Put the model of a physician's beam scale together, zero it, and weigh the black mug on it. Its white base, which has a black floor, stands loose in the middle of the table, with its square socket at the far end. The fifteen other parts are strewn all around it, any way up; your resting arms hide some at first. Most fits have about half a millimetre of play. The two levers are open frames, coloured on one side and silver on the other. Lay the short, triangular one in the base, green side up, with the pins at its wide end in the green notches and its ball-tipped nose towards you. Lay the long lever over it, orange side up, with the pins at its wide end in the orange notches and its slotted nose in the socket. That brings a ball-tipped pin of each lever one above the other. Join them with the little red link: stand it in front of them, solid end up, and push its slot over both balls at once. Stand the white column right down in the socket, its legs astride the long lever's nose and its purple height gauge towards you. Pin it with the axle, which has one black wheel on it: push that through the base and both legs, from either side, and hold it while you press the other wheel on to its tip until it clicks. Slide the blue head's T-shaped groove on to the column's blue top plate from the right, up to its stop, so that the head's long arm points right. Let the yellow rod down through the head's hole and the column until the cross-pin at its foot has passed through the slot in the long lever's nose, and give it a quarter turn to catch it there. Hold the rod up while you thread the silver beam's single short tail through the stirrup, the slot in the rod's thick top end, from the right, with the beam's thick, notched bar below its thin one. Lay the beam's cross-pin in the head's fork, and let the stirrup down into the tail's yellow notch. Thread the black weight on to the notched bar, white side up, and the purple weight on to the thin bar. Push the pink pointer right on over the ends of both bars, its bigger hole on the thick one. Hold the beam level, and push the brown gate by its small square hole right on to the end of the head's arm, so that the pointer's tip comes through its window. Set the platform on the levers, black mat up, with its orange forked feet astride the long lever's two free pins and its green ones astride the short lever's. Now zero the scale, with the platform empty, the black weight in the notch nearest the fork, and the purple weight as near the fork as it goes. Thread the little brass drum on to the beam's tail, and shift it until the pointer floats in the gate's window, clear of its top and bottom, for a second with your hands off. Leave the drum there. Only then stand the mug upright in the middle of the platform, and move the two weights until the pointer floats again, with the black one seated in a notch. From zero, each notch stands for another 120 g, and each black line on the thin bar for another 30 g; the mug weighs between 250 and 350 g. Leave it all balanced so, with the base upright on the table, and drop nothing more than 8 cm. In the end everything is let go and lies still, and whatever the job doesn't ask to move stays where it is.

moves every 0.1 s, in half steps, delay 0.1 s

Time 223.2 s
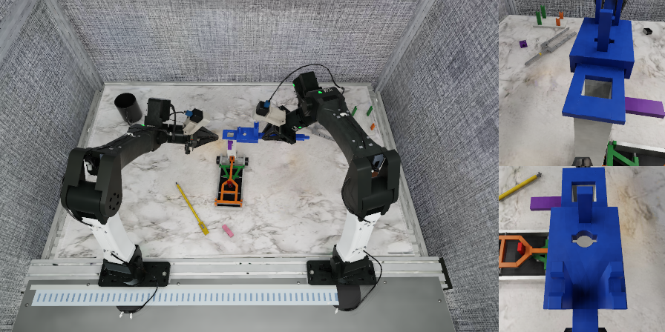C561 R514683382429570496502507600014 L479691390594531511512496401000

R490508507
R492510505
R491510504
R489510505
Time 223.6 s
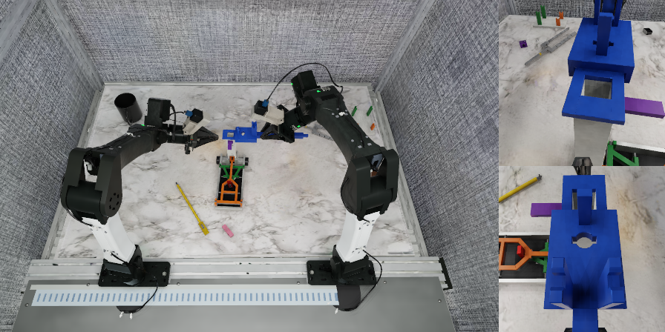C561 R513682382429570496501506600014 L479691390594531511512496401000

R486510504
R486510504
R487512506
R487512506
